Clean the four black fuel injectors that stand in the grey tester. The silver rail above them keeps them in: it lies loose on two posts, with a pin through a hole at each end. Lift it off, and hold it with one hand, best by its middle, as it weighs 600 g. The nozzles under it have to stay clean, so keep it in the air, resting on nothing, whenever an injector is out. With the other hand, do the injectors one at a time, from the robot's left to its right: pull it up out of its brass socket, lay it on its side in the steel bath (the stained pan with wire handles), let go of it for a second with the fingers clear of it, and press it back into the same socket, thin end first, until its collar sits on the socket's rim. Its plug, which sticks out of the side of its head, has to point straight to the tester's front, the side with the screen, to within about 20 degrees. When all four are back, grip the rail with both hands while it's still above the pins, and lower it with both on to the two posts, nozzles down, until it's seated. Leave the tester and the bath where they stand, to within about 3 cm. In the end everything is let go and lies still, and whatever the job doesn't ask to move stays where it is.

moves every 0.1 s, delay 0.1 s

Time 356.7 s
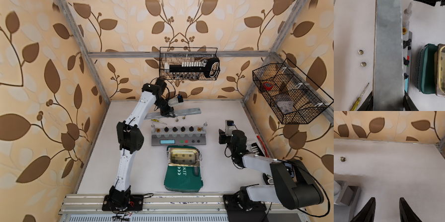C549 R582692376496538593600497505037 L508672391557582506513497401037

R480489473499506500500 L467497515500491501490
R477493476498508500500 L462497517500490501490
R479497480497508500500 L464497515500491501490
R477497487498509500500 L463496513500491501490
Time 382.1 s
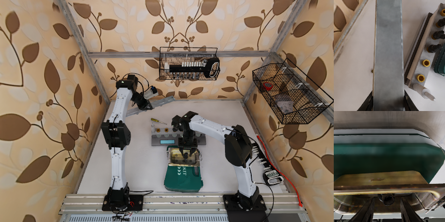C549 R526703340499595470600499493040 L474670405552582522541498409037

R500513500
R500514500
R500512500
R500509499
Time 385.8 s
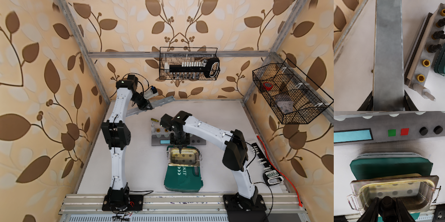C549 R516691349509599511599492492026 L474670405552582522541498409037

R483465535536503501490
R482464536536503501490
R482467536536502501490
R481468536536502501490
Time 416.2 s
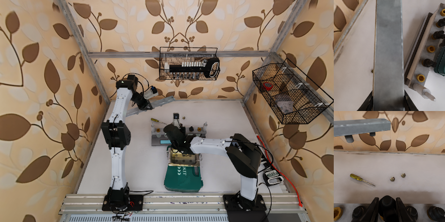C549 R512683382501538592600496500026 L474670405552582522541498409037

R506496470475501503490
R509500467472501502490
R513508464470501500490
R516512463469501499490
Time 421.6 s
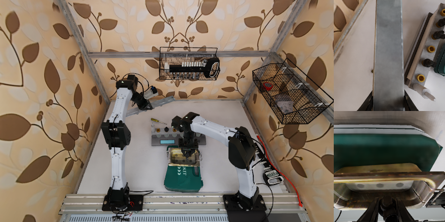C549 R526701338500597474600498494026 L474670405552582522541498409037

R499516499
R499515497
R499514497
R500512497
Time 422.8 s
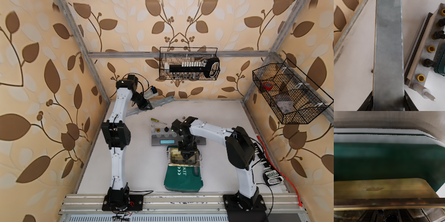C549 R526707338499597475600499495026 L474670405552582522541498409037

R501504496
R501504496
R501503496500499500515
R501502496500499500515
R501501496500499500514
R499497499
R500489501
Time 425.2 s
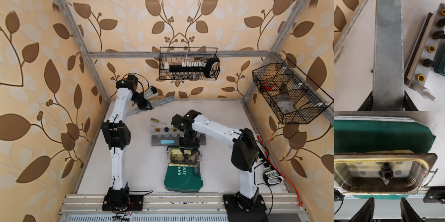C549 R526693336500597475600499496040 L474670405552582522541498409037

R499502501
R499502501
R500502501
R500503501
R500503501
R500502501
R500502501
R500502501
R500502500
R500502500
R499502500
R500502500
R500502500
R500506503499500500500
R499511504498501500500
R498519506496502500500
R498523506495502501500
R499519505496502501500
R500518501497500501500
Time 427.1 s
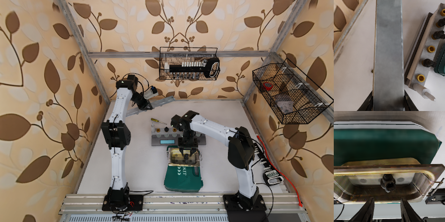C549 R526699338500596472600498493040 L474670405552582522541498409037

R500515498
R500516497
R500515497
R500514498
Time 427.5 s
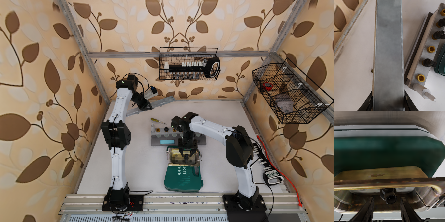C549 R525702338499596471600498492040 L474670405552582522541498409037

R501513498
R501513497
R501513497
R501510497
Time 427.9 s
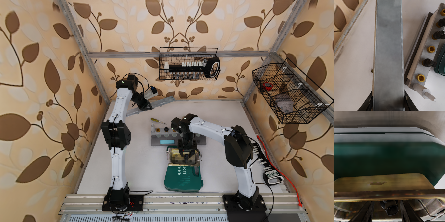C549 R525705338499596471600499493040 L474670405552582522541498409037

R501507497
R502505497
R502504496
R502503496
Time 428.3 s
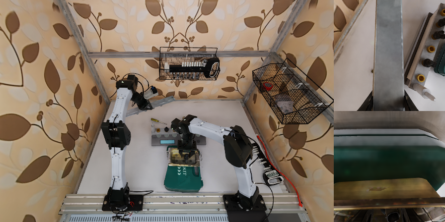C549 R525707338499596471600499493040 L474670405552582522541498409037

R501501498
hold
hold
hold
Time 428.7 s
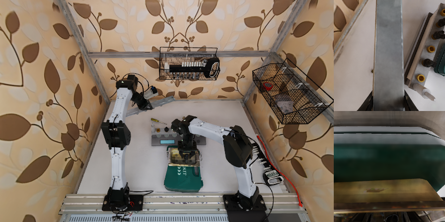C549 R526707338499595470600499494040 L474670405552582522541498409037

R500500500500500500460
R500500500500500500460
R500500500500500500474
R500500500500500500474
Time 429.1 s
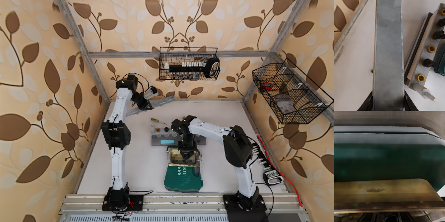C549 R526707337499595470600499494026 L474670405552582522541498409037

R500500500500500500474
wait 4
R500495499
R499490498
R499477497501500500490
R498465498502500500490
R496459505508501499490
R495458509514501499490
R495463513520501497490
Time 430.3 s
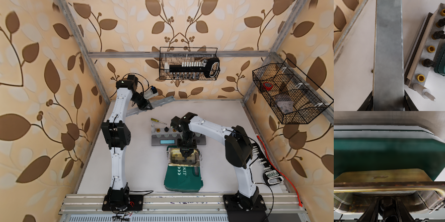C549 R524701339499596473600499494026 L474670405552582522541498409037

R496464518525502497490
R495463525529503497490
R494463529532504498490
R491464533534504499490
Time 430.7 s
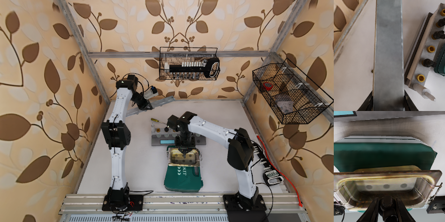C549 R523695343505600492600495495026 L474670405552582522541498409037

R490464534535504500490
R489463536535504501490
R489461538536504502490
R489460538537504502490
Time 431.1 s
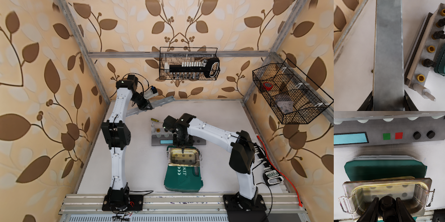C549 R520692349509598517599492494026 L474670405552582522541498409037

R489458538537504502490
R489459537537504502490
R490461536537504502490
R491461536537505502490
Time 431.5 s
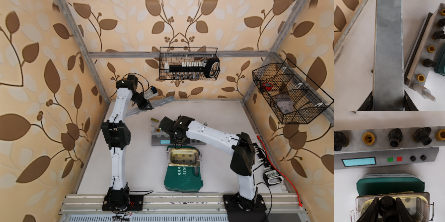C549 R517687357512589543599491492026 L474670405552582522541498409037

R491460535538505503490
R491458536538504503490
R491458535538504503490
R490455535538504504490
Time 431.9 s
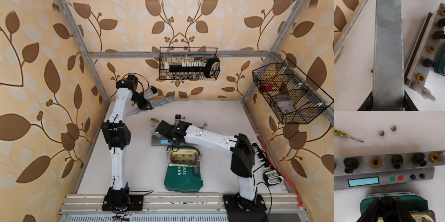C549 R515685365515575565599490489026 L474670405552582522541498409037

R489454534539503504490
R488453533539503504490
R488452531539503504490
R489454531536503505490
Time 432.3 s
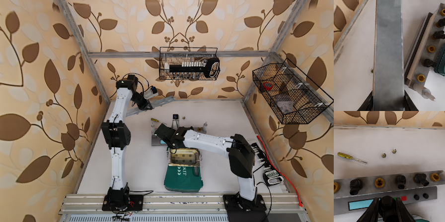C549 R513683374516554583599489488026 L474670405552582522541498409037

R491459530533504505490
R489455524528504510490
R487452520524503514490
R492469518518504513490
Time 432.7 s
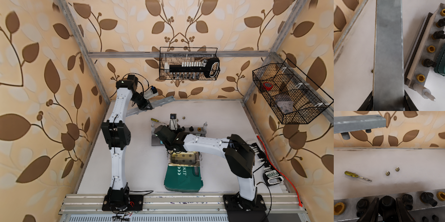C549 R509678380513535593599495488026 L474670405552582522541498409037

R500489518513505509490
R506505515509506506490
R507512512507506504490
R505505507506505504490
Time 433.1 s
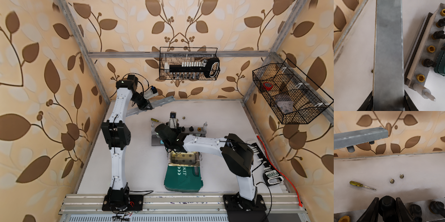C549 R509682383513531594599498487026 L474670405552582522541498409037

R503499503506504505490
R502495502506504505490
R502496501506504504490
R502497501505504503490
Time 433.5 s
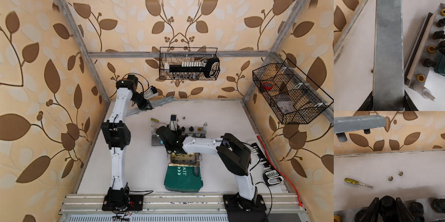C549 R509685383514531594599497486026 L474670405552582522541498409037

R503497501505504503490
R503494501505504503490
R503494501505504503490
R503495501505504503490
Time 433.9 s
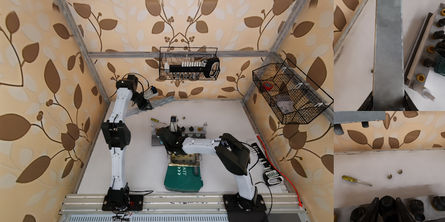C549 R510688383514532594599496486026 L474670405552582522541498409037

R503496501505504503490
R503494501505504503490
R502491502506504504490
R502489502506504504490
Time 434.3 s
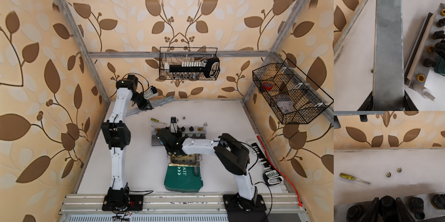C549 R510690383515532593599494486026 L474670405552582522541498409037

R502489502506504504490
R502488502506504504490
R501489502506504504490
R501490502505503504490
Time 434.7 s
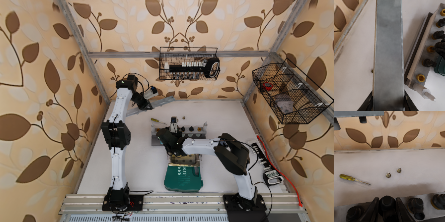C549 R511689383516531594599496485026 L474670405552582522541498409037

R500492501504502503490
R500495501502501502490
R500497500
hold
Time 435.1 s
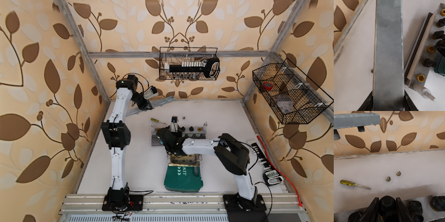C549 R511687384517528595598498483026 L474670405552582522541498409037

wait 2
R499502498
R499505497499499499490
R499505496
R499506496
R499508496
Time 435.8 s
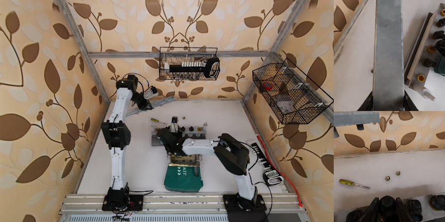C549 R511688383517528594599497483026 L474670405552582522541498409037

R500508497
R499509498
R499510498
R499511498
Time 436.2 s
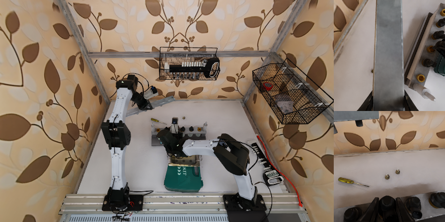C549 R512689382517528595599498483026 L474670405552582522541498409037

R499514498
R499517498
R499518497498500498490
R500518497497500498490
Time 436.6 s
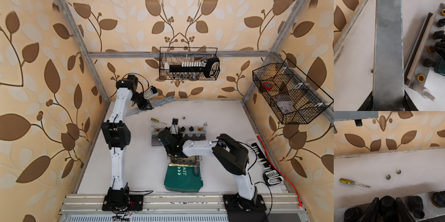C549 R511691383516527595599500483026 L474670405552582522541498409037

R500518497497500497490
R501519497497499497490
R501521497496499496490
R501523497496499495490
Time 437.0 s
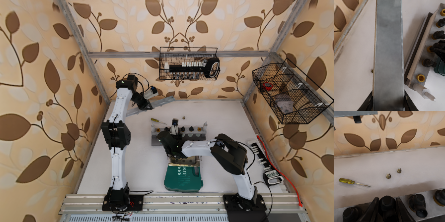C549 R511692383517526595598502482026 L474670405552582522541498409037

R501524497495499495490
R502526497495499494490
R502527497494499494490
R502526497494499494490
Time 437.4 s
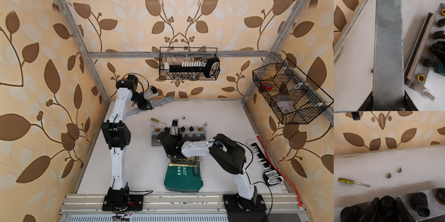C549 R511694383517526595598502482026 L474670405552582522541498409037

R503528497494499494490
R503529497493498493490
R503528497493498493490
R503526497493498493490
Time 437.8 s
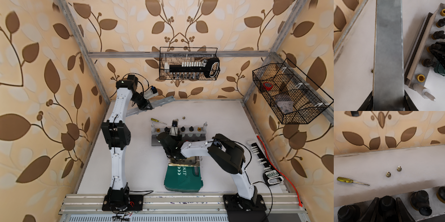C549 R511695383518526595598501481026 L474670405552582522541498409037

R503525497493498493490
R503525497493498494490
R503524497493498494490
R503524497493498494490
R503523497494498494490
R502519497494498494490
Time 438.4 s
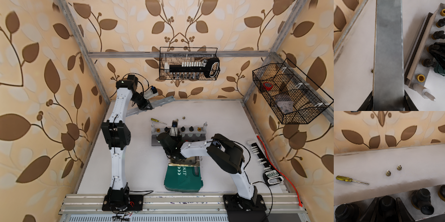C549 R511697383518527595598501481026 L474670405552582522541498409037

R502518497495498495490
R503518497495498494490
R502514498496498495490
R501510498497498496490
R500506499498498497490
R499502499499498498490
R500502499499498498514
R500502499499498498512
R500502499498498498511
R498498501
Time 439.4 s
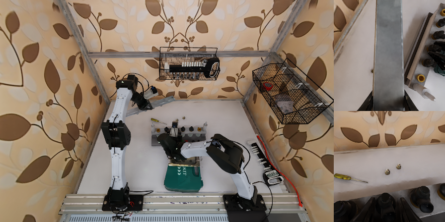C549 R512699383518528594598499482038 L474670405552582522541498409037

R497495501
R497495502
R495491497
R494487492
R493476483
R492466474
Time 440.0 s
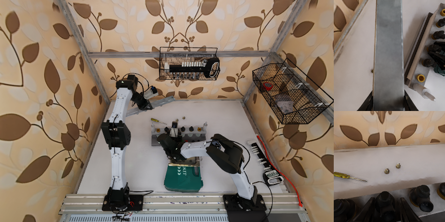C549 R512699381518529594598496483038 L474670405552582522541498409037

R501463472501497502500
R512461475503496505500
R524470485504496506500
R524480493504496506500
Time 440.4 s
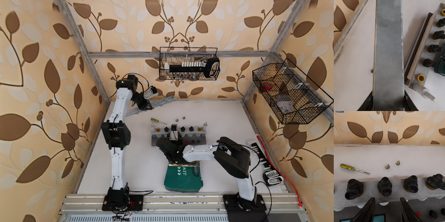C549 R514693372513531594599492489038 L474670405552582522541498409037

R517486500504496507500
R512485503505496507500
R508481504505496508500
R505478503506497509500
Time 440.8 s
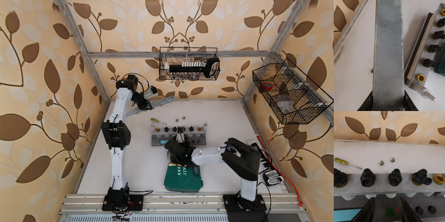C549 R521696371510532594599490493038 L474670405552582522541498409037

R503477504506497509500
R504478504505498509500
R505480505505498508500
R506480505505499508500
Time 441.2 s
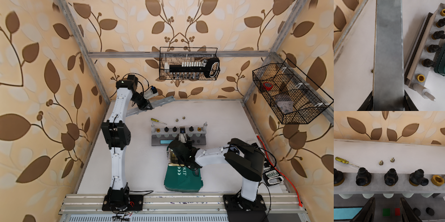C549 R523696371506532594600492496038 L474670405552582522541498409037

R503479504505499508500
R501479503505500507500
R499478503505500507500
R499478503505500507500
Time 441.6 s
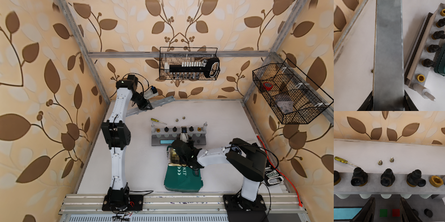C549 R524696371505532595600492498038 L474670405552582522541498409037

R499479503505501507500
R500479503505501507500
R500482502505501507500
R501488502503501504500
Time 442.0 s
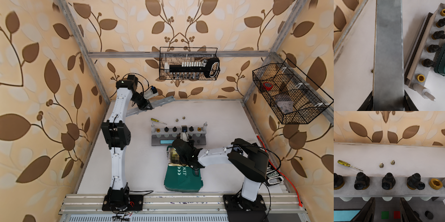C549 R523692372503530595600497498038 L474670405552582522541498409037

R501496501
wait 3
R501501501
R500501502
R500503506500502500500
R500504509
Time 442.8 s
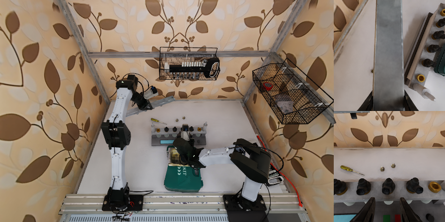C549 R524691372503528596600499497038 L474670405552582522541498409037

R498506515
R494509519501501501500
R492511520
R491511518
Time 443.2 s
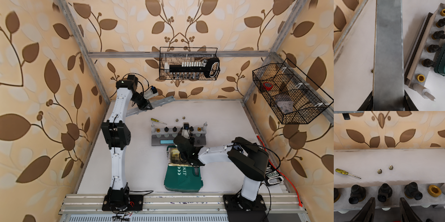C549 R525693377507528596600499493038 L474670405552582522541498409037

R491508515
R491506513499498501500
R492507511
R493509510
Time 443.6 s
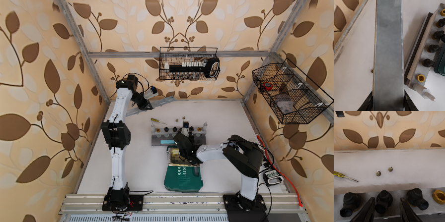C549 R525693380507527596600499493038 L474670405552582522541498409037

R494511509498498499500
R494511508
R494509508499499499500
R493508506
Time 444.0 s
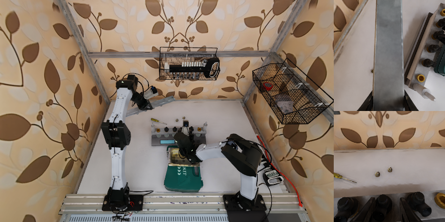C549 R526695382508528596600498492038 L474670405552582522541498409037

R493508505
R493506504
R494506503
R494506503
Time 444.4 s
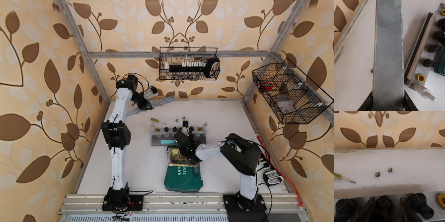C549 R526695383508528596600498492038 L474670405552582522541498409037

R494506503
R495505503
R496503502
R497501501
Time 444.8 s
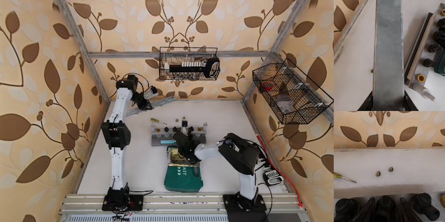C549 R524697383508528596600498493038 L474670405552582522541498409037

hold
hold
hold
hold
